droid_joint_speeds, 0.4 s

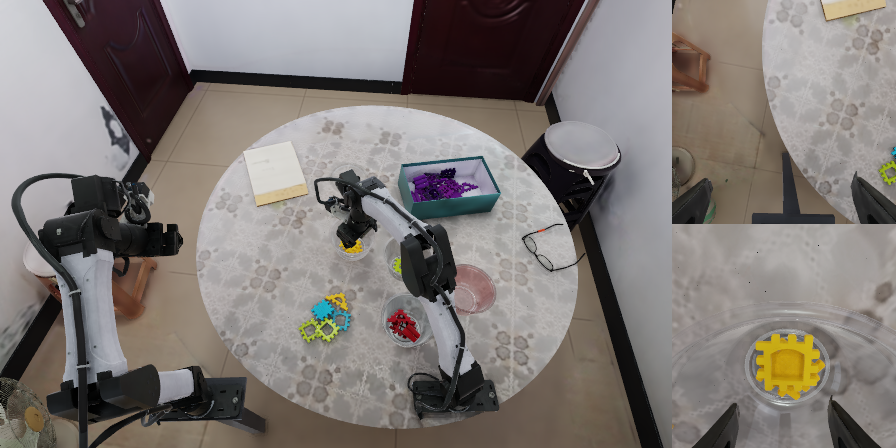R joints 27 135 119 -67 -3 -21, 428 -81 63, 7 11 -99, 74 -67 -2, 58. L joints 13 77 99 -85 7 10, 271 356 319, 47 -1 -88, 2 -100 3, 92. Camera -136 -34 980, 56 0 -83, -2 -100 -2

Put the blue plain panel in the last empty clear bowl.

[0.16, -0.26, -0.02, -0.24, 0.04, 0.29, 0.24, 0.00, 0.00, 0.00, 0.00, 0.00, 0.00, 0.00]
